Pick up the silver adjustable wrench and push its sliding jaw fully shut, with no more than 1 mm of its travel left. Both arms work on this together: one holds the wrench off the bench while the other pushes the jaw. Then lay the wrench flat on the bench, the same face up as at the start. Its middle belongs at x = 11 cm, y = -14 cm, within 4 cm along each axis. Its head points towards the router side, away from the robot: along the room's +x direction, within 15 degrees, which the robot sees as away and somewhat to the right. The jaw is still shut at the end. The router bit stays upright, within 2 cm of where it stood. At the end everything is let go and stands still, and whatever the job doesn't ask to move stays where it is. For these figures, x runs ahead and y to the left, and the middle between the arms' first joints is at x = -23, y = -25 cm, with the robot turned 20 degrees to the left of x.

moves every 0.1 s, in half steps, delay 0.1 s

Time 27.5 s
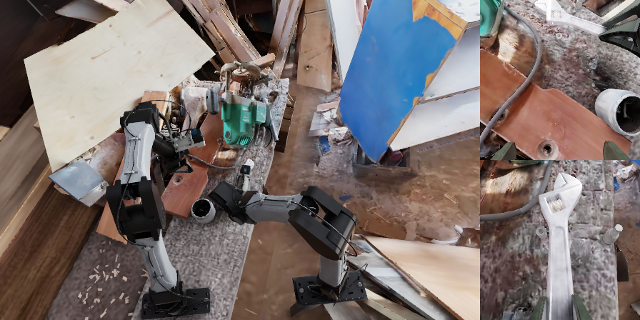C558 R500736361507571570599505485021 L458702372548587509525496403069

R551540507517514473490 L496488491
R551536507519514474490 L496488491
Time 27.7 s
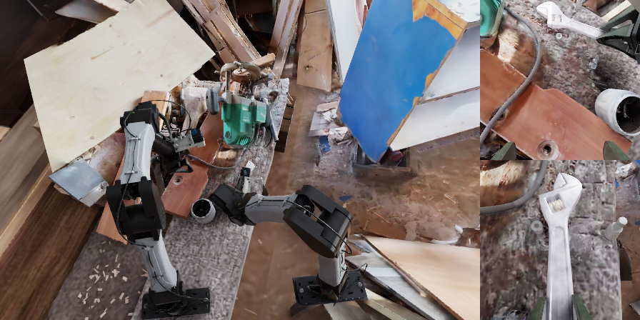C558 R499738361507571571599506485021 L458702372548587509525496403069

R551530507517514473490 L496488491
R550528504514514474490 L496488491
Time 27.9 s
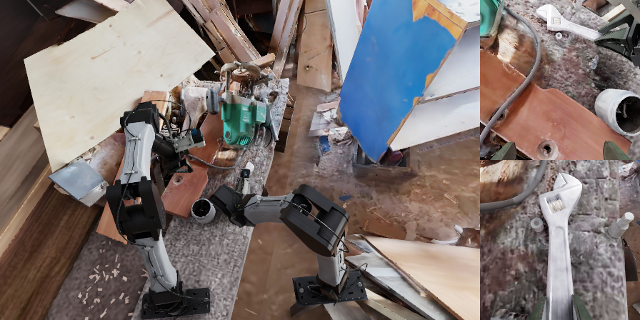C558 R499740361507570571599506485021 L457702372548587509526496403069

R546526502513512475490 L497488494
R543526500511510479490 L497490496
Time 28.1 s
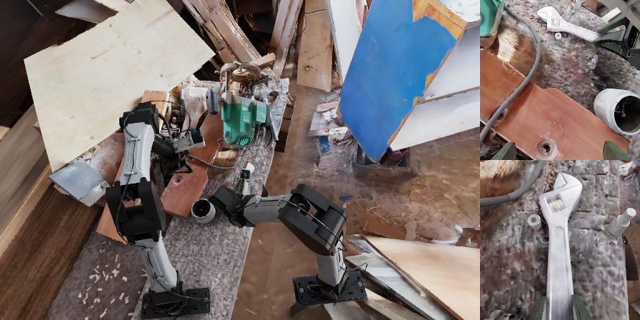C558 R499741361507570571599505485021 L457702371548587510526497403069

R541532499509510480490 L497492496
R542532498507510479490 L497494496
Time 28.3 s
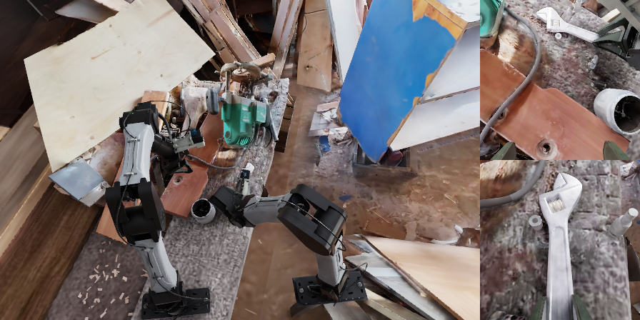C558 R499741361507570571599506485021 L457702371548587510526497403069

R543532496507510479490 L497494496
R542532498507508479490 L497494496
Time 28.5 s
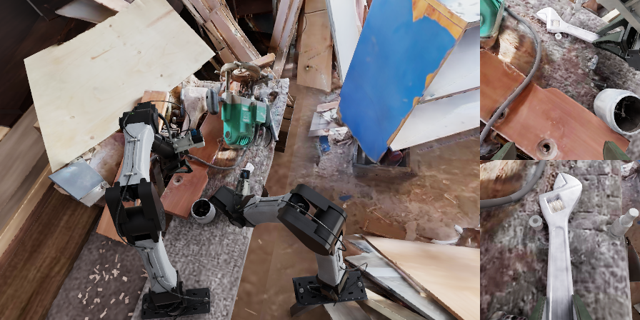C558 R499741361507570571599506485021 L457702371548587510526497403069

R543532496507508479490 L497494496
R545532497508510477490 L497494496
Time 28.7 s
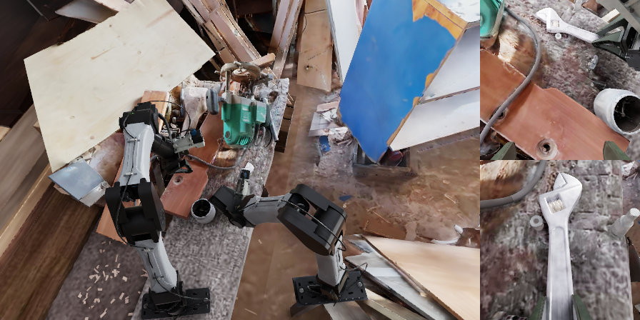C558 R499741361506570571599507485021 L457702371548587510526497403069

R546532495506510476490 L496494498
R546532495506510476490 L496496498
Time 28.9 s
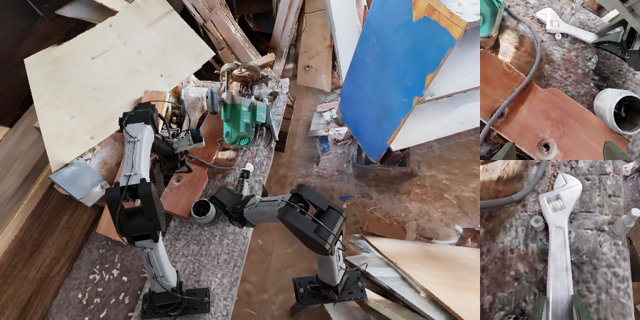C558 R499741361506570571599507485021 L457702371548587510526497403069

R545532497506510476490 L496496498
R545532497506510476490 L497496496
R545532497506510476490 L499496497
R545532497506510476490 L499496497
R545530497506510476490 L499494497
R543528496505508478490 L499494497
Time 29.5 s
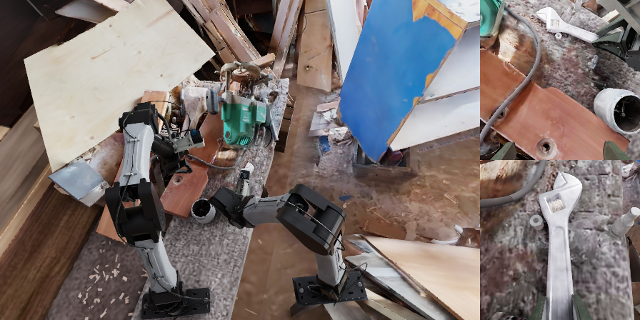C558 R499742361508569572599504484021 L457702371548587510526497403069

R539520498504508484490 L499494497
R538516497503508486490 L499494497
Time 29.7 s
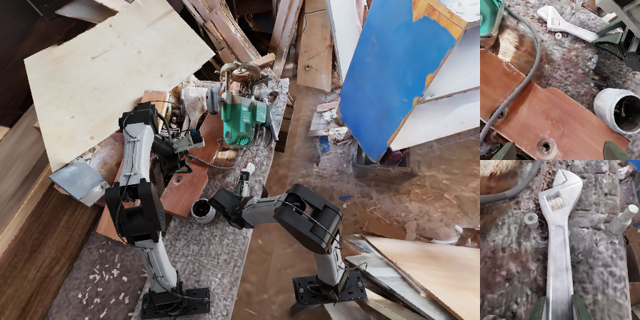C558 R500743361509569572599503484021 L457702371548587510526497403069

R535516498505506487490 L499494497
R535514498505506487490 L498496499
